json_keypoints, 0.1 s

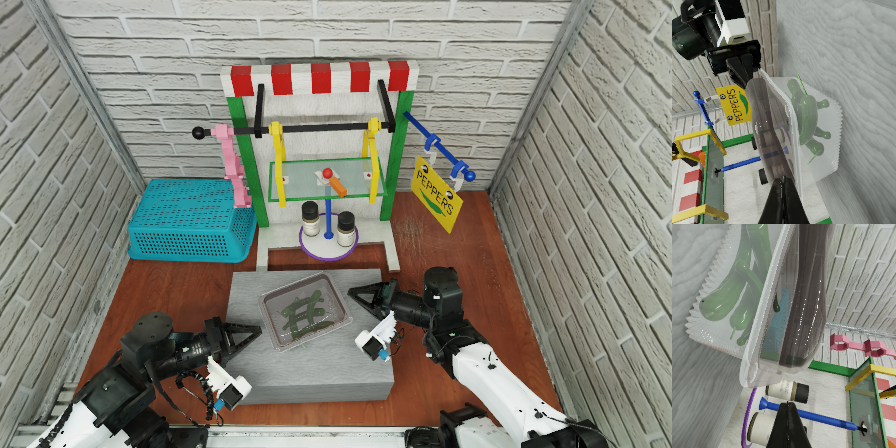R 251 -99 215, 38 90 -20, -3 23 97, 0. L 167 97 213, 44 -85 -27, -2 29 -96, 0. Camera -115 -57 903, 62 0 -78, 0 -100 1
{"right": {"points": [205.4, -207.2, 238.7, 251.3, -101.1, 205.0, 250.7, -96.5, 224.4]}, "left": {"points": [114.2, 200.0, 245.7, 167.0, 100.4, 203.5, 167.4, 94.5, 222.6]}}

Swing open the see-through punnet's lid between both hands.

{"right": {"points": [204.6, -207.4, 237.3, 249.5, -100.7, 203.9, 248.6, -96.2, 223.4]}, "left": {"points": [114.1, 200.1, 245.5, 167.0, 100.4, 203.6, 167.4, 94.6, 222.7]}}
